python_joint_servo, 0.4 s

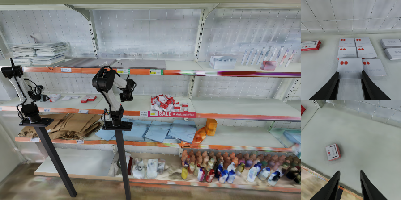R joints -15 69 29 -20 -24 -31, 274 -312 74, 55 28 -79, 40 -92 -5, 45. L joints 43 102 29 30 37 28, 331 482 36, 84 -3 -54, -3 -100 1, 44. Camera -758 -599 666, 87 6 -49, 7 -100 0
right.servo_j([-0.263, 1.198, 0.507, -0.355, -0.427, -0.538])
right.gripper.move(0.045)
left.servo_j([0.756, 1.773, 0.509, 0.530, 0.644, 0.485])
left.gripper.move(0.044)

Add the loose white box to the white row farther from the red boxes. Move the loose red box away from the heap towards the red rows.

right.servo_j([-0.433, 1.138, 0.477, -0.257, -0.309, -0.371])
right.gripper.move(0.044)
left.servo_j([0.759, 1.813, 0.522, 0.535, 0.613, 0.483])
left.gripper.move(0.000)
